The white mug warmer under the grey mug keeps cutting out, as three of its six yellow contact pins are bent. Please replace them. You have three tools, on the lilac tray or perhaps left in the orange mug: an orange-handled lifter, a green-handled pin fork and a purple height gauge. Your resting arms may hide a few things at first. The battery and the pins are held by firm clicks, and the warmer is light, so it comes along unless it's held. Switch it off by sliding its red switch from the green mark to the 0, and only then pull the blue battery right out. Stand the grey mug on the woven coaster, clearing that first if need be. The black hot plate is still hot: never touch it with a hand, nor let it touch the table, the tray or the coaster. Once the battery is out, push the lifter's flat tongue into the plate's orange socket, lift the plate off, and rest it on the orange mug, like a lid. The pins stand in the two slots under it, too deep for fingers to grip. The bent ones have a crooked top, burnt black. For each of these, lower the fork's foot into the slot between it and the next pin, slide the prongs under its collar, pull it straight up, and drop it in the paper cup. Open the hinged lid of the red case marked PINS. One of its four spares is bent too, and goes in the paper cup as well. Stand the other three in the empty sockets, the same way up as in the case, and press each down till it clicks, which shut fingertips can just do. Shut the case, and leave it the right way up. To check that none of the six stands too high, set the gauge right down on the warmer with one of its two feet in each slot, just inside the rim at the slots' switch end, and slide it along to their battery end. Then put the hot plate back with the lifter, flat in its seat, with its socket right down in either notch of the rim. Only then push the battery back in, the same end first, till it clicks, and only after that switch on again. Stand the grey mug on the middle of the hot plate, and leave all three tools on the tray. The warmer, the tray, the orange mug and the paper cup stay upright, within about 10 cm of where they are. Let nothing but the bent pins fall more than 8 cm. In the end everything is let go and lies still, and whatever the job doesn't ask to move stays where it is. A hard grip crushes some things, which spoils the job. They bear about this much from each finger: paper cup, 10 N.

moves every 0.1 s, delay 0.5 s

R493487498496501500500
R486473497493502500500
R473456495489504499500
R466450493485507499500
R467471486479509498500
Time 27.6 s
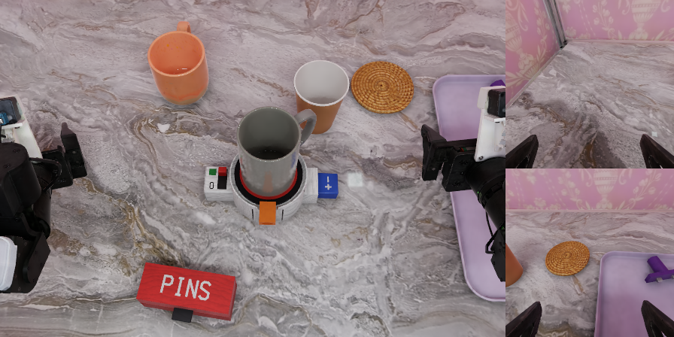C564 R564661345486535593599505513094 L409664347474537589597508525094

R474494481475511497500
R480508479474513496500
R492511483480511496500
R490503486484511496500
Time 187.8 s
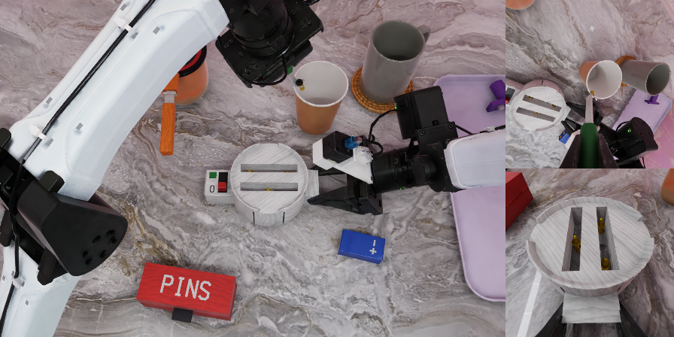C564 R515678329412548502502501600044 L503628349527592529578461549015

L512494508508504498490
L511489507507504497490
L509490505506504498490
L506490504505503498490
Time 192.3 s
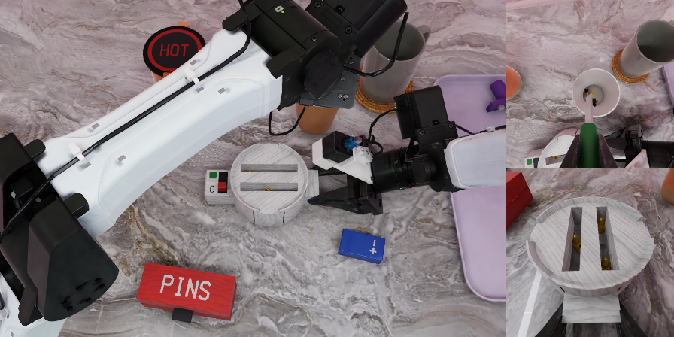C564 R515678329412548502502501600044 L511638350512583554598499480015

L507501507513513511490
L506501505510510509490
L507500506510509508490
L507499506510509507490
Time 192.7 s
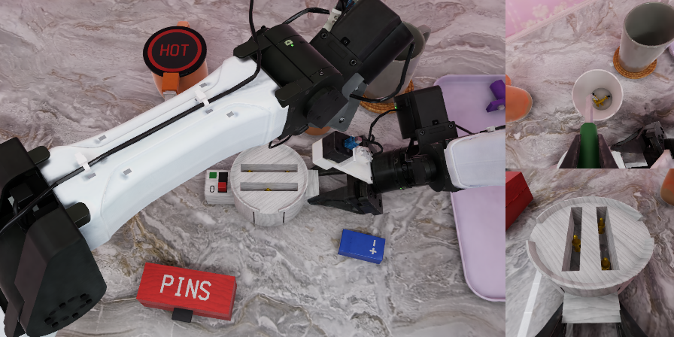C564 R515678329412548502502501600044 L512641350510578562591518463015

L505501504508507506490
L504500504505504503490
L504497505504502500490
L503498504503501499490
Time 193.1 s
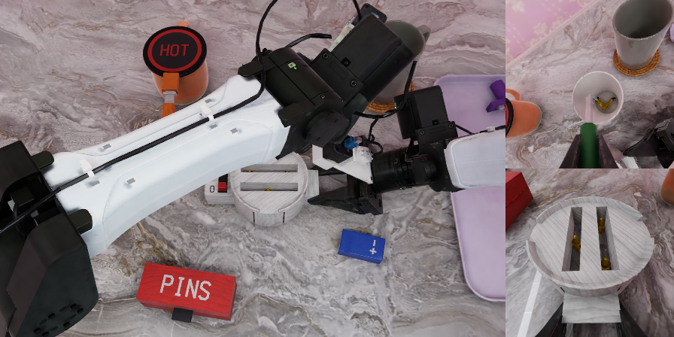C564 R515678329412548502502501600044 L513642351509574567584531455015

L503498504503500499490
L502499503
L501500502
L501501501
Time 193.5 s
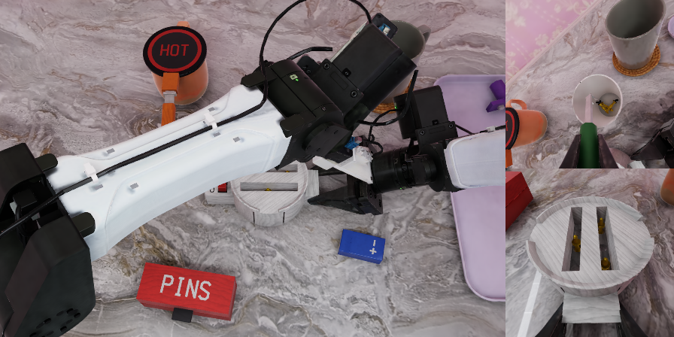C564 R515678329412548502502501600044 L514643351510571570579538451015

hold
hold
hold
hold
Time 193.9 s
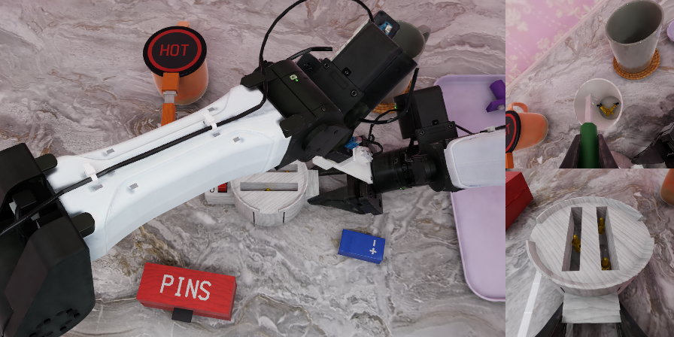C564 R515678329412548502502501600044 L514642352510569571579538451015

hold
R500500500500500501521
R500500500500500501521
R499500500500500501519
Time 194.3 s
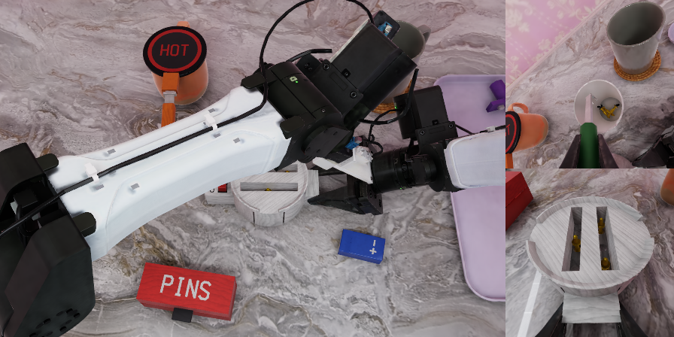C564 R515678329412548502502501600044 L514642352510569572579538452016

R498498498
R498498497
R498498497
R503488496
R509477496
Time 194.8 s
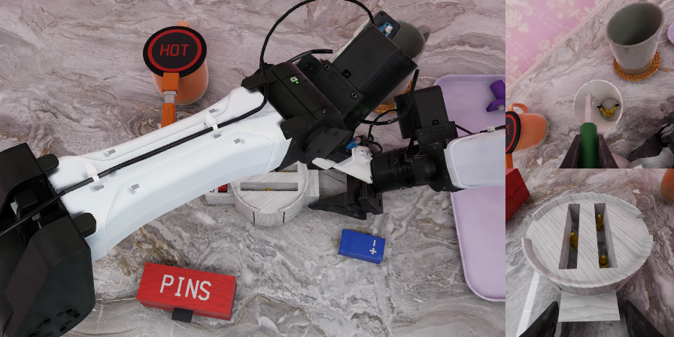C564 R516679330413550503503500600063 L515642352510569572579538452016

R508478496
R506483498
R502493496
R501499494
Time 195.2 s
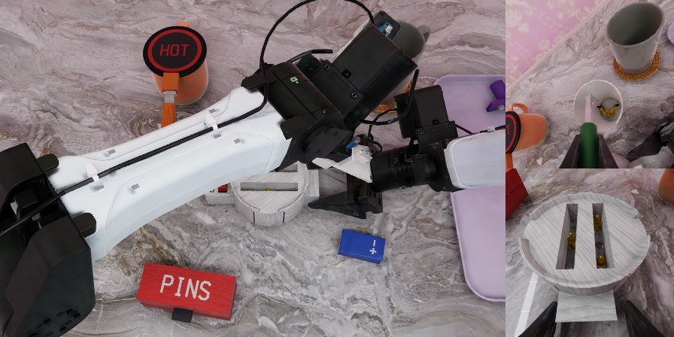C564 R516679330413550503503499600063 L515642352510569572579538452016

R501499496
R501498497
R500498498
hold
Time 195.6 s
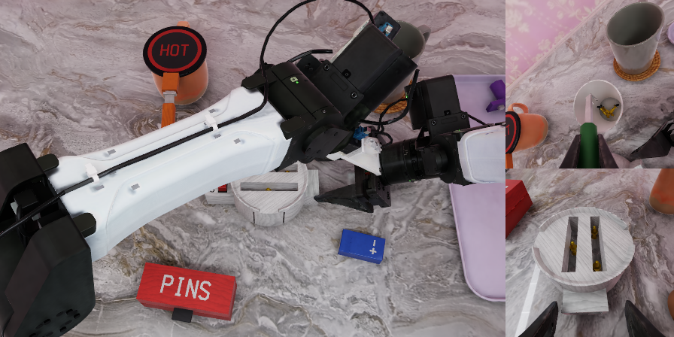C564 R518673330413548504504499600063 L515642352510569572579538452016

hold
hold
hold
hold
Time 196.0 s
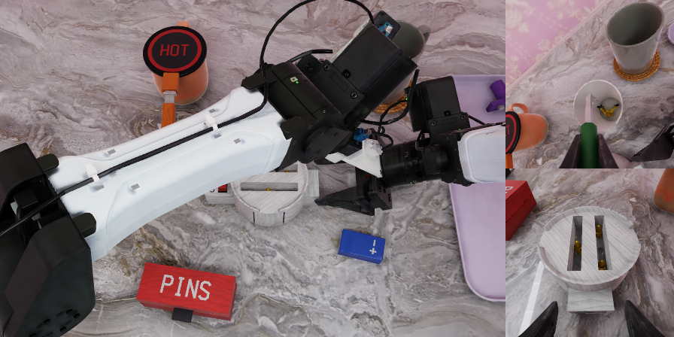C564 R518673329412548502503501600063 L515642352510569572579538452016

hold
R515497499 L500491500
R529493498 L500482500
R529493498 L501480501
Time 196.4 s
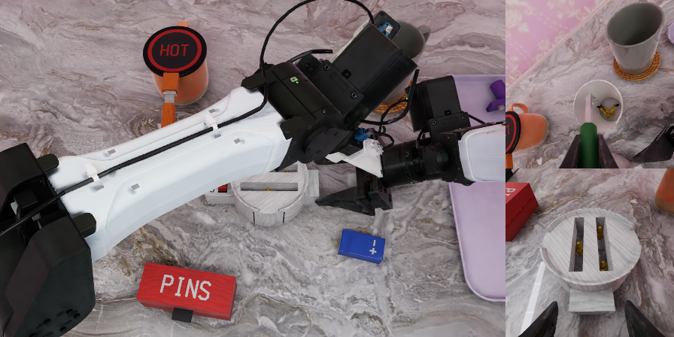C564 R518673329412548502502501600063 L514642352510569572579538452016

R531488496500500499500 L502478501
R531487493499500499500 L500482500
R536484492498501499500 L499481500
R528488493 L500486500
R521483497495506497500 L500493500
R517477503493512495500
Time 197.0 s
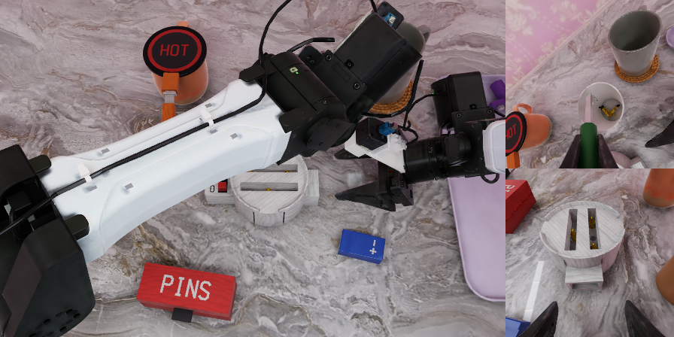C564 R526672331412548505505500600063 L515638352510569572579538452016

R512480504494512495500 L500503500
R516478511493517493500 L501501501
R518481515490521492500 L501501501
R522478520488525490500 L502501502
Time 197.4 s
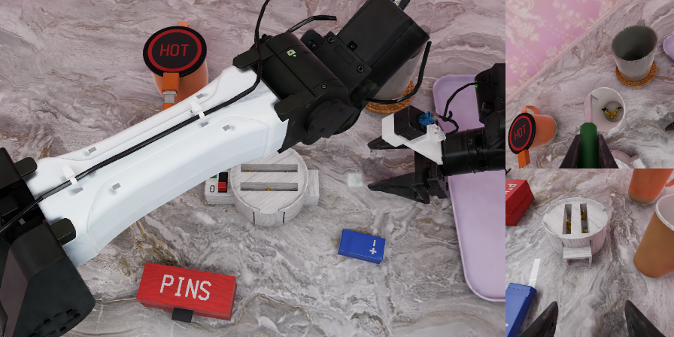C564 R537667332413549509509499600063 L515632352511568572579538452016

R524473524489527490500 L502502501
R525472525489529490500 L501502501
R525475524488530490500 L501504501
R526476523487530490500 L501505501
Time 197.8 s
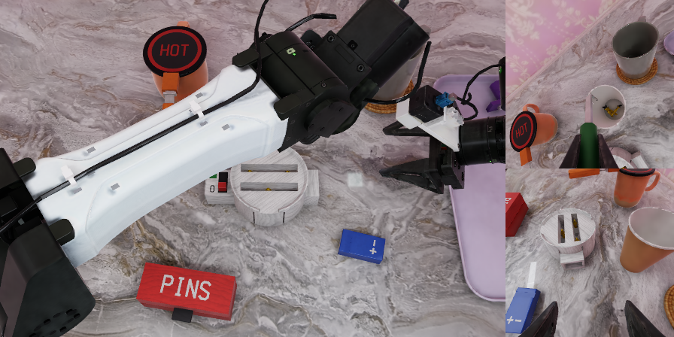C564 R540658334416551517520500598063 L514632352510569572579539452016

R527476523487530490500 L501505501
R527475522488531490500 L501505501
R527475521488531489500 L501504501
R527475520488531489500 L513507495500504497490
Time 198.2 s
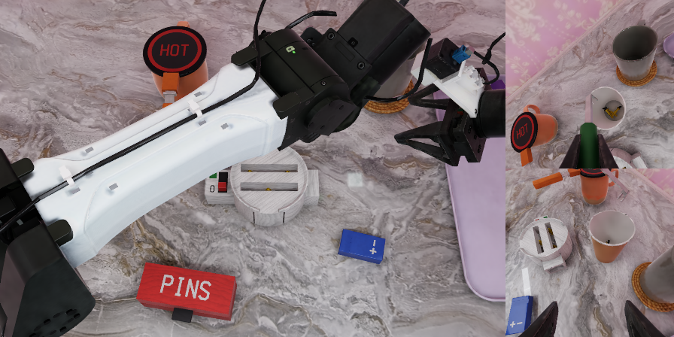C564 R545647340425558532542504591063 L514631352511568572579538452016

R527475520489531489500 L526511490500508493490
R525483518489528490500 L538517485500511490490
R524493516487526491500 L544520481500513489490
R522498514487524492500 L546517482500514487490
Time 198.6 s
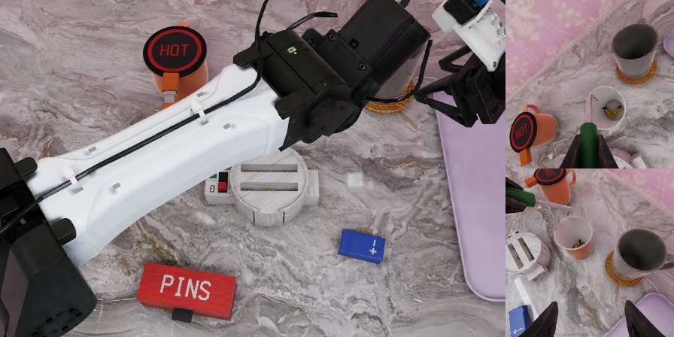C564 R552636348441567545565507576063 L515632352510569572579539452016

R519500512489521493500 L547517484501514486490
R517500510491518493500 L547518485501514486490
R515500509492516493500 L547519485500514486490
R511504507494512494500 L548519483500514486490
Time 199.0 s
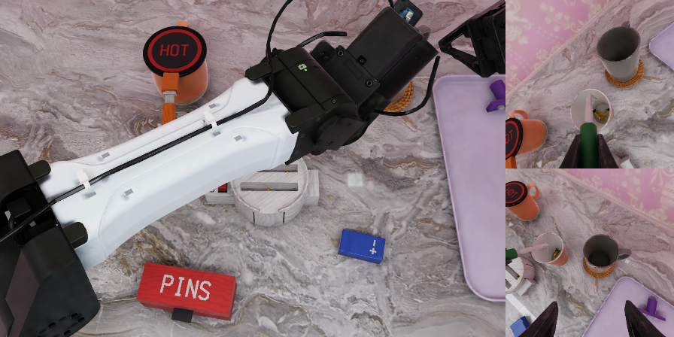C564 R557622355459573555582504557063 L521635349518568571577535447016

R508507504495509495500 L547518483500514485490
R506511502496506496500 L547517482501514485490
R505509504498505497500 L547516482501515485490
R504507506499504497500 L547515482501515485490
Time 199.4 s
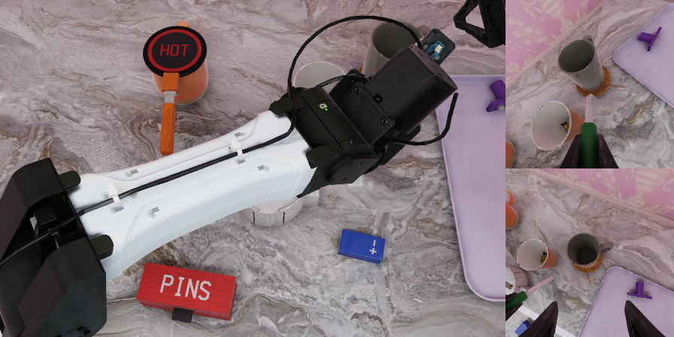C564 R561618358471578555591504542063 L534641344534565568573527438016

R503507506499503497500 L547514481501515485490
R503507506499503497500 L546514481501515485490
R502504505 L546514480501515485490
R501500504 L547511480501515485490
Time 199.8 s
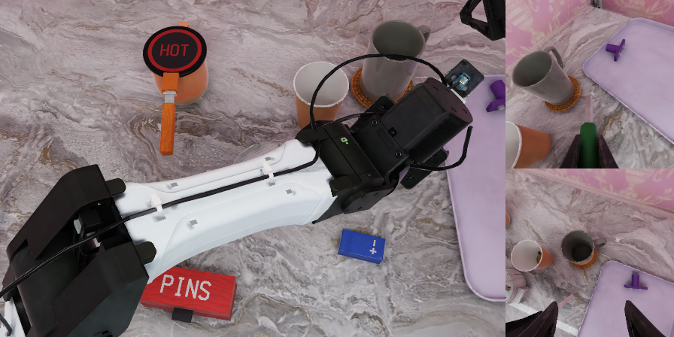C564 R562617358476581554593503536063 L547647339549561562568518429016

R501497503 L547506481502515484490
R500496502 L546499482502515483490
R499497502 L541493484502513484490
R499498501 L535490487502511485490
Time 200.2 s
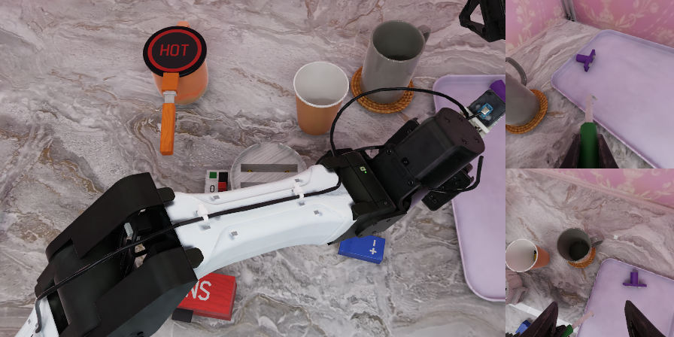C564 R563619359479583552594502534063 L559655334563555555560511421016

L527488490502509488490
L522489491502508489490
L520491491502507491490
L518492492502507491490
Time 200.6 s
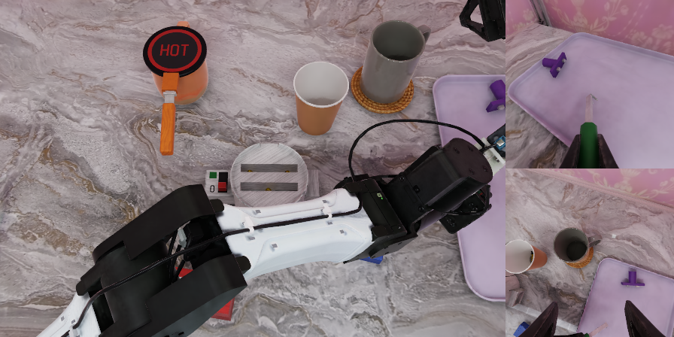C564 R563620360481583553594501533063 L571663328574549546551505414016

L517494491501506492490
L515494491501506493490
L515493492501506493490
L515492492501506493490
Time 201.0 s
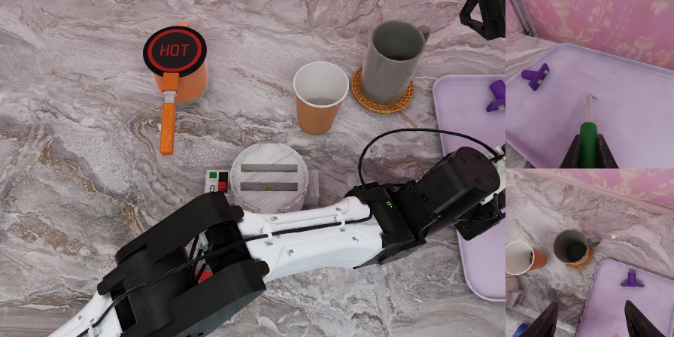C564 R563619360481582553594501533063 L578664326580543542545502411016

L513492493501505493490
L510492493501504494490
L508492494501504495490
L507491495501504495490
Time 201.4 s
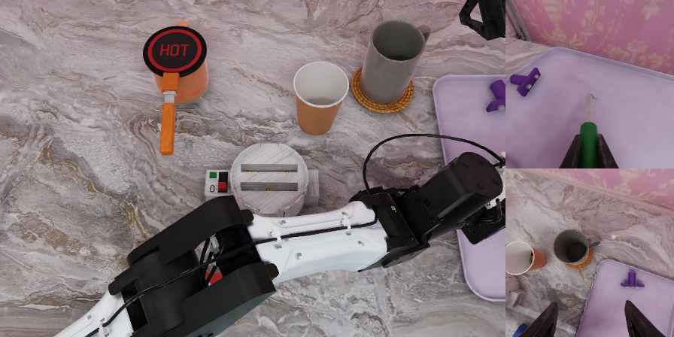C564 R563619360481582553594501533063 L581665325583540539542500409016

L507491496501503495490
L506491496501503496490
L505492497501502496490
L503494497500502498490
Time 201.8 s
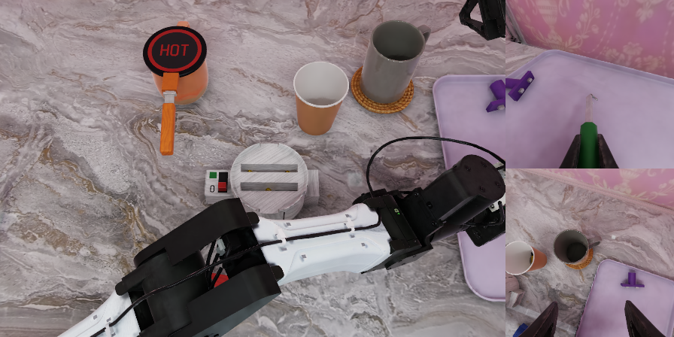C564 R563619360481582553594501533063 L583665324585538537541500409016

L502497498
hold
hold
hold
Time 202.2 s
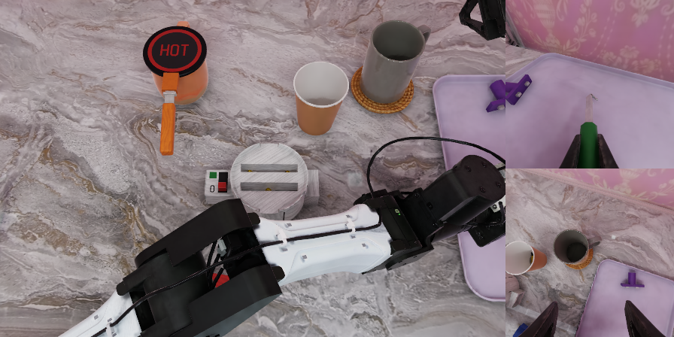C564 R563619360481582553594501533063 L584664324586536536539499408016

hold
L504510501
L507517501
L507520500
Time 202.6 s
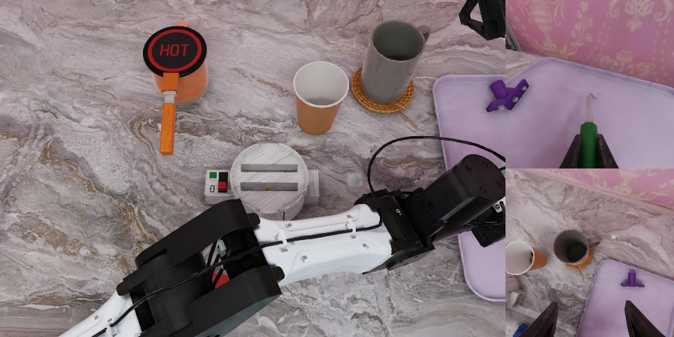C564 R563619360481582553594501533063 L585663323587534535538499407016

L505522499
L505517500
L505511501
L504508502
L503508502
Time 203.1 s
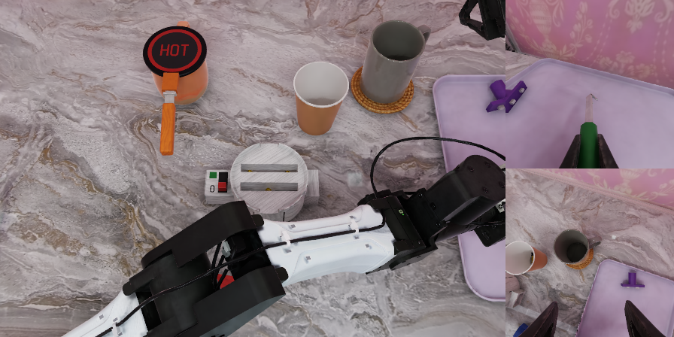C564 R563619360481582553594501533063 L587665323588534535537499407016

L502505502
L501506501
L500507501
L500509501
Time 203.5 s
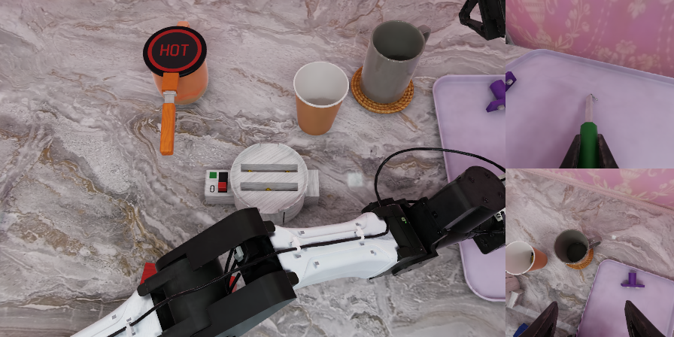C564 R563619360481582553594501533063 L588671323587535534537499407016

L500507502
L499506502
L499505502
L498505501
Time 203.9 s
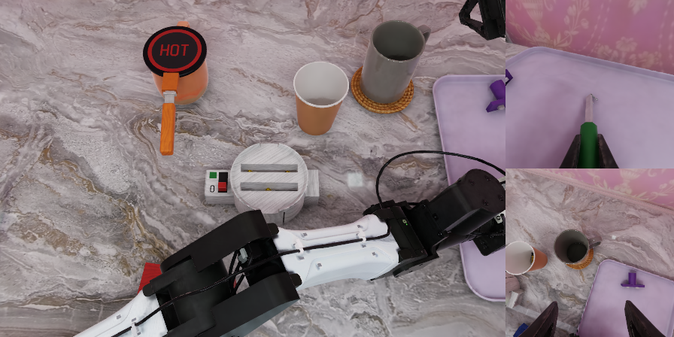C564 R563619360481582553594501533063 L589673323587535534537499407016

L498506501
L498505501
L498505501
L498505501
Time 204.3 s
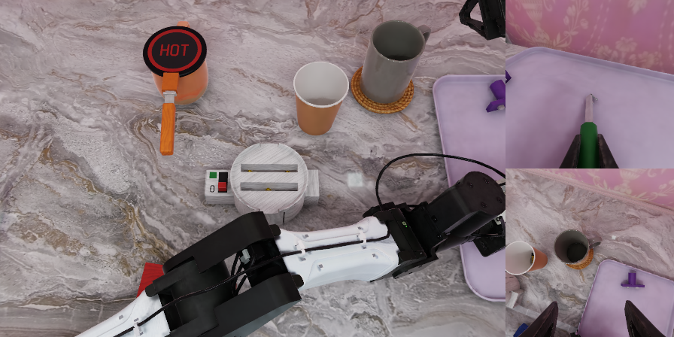C564 R563619360481582553594501533063 L590673323588534534537499407016

L498505501
L498505501
L499505500
L498505501
L498505500
L498505500
L499505500
L499505500
L499505500
L498504500
L499504500
L499504500
L499504500
L499504500
L499504500
L499504500
L499504500
L499504500
L499504499500501501522
L499504499500501501522
L499503499500501500517
L501495499
L503486500502501497500
L503487500502501497500
L501474500501501497500
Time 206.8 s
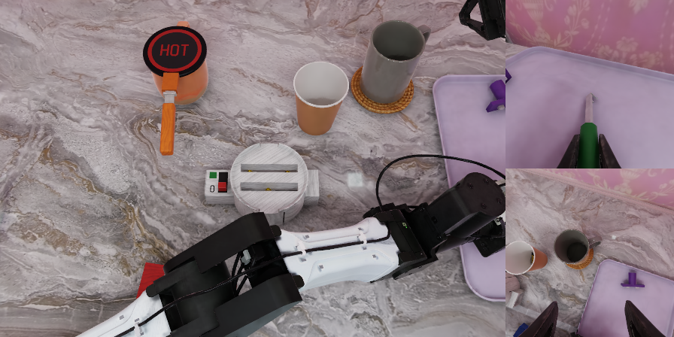C564 R563619360481582553594501533063 L590675323587535534537499407027

L499462499501500497500
L491449495501500497500
L485436492501500497500
L476439488501496496500
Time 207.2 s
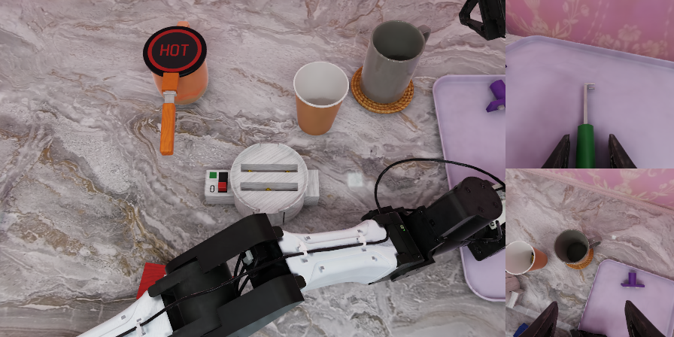C564 R563619360481582553594501533063 L589678322586537534537499407036

L471445485502493495500
L467459483501490495500
L479467488501492494500
L479469489501491493493
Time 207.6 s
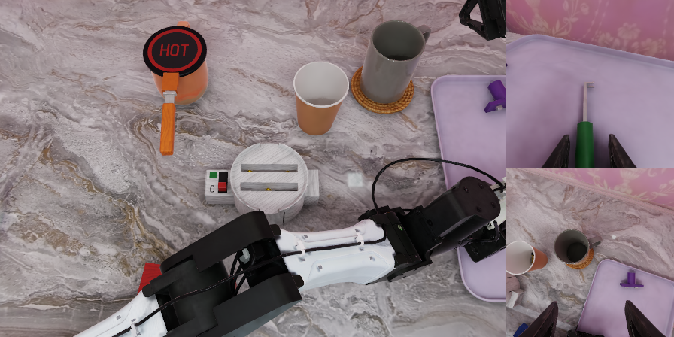C564 R563619360481582553594501533063 L586677321586540533537498407036

L475467490501489492494
L467467487501488493500
L478462492501489491500
L480461491502489491500
